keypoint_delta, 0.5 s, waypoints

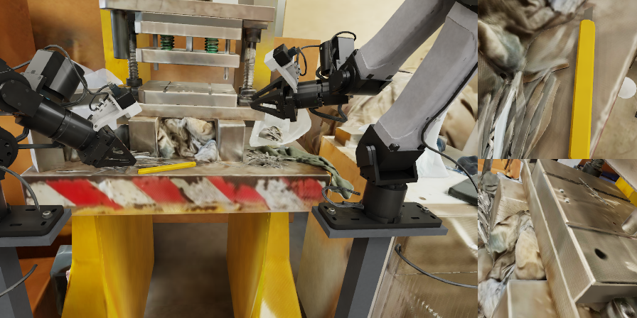R 49 126 681, -93 23 28, 16 -43 89, 22. L -212 236 572, 61 60 52, 58 11 -81, 27. Camera 274, 2 37 93, 100 -6 0

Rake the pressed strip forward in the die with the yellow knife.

R486498510497490480487487469 L501496502503491507510490500
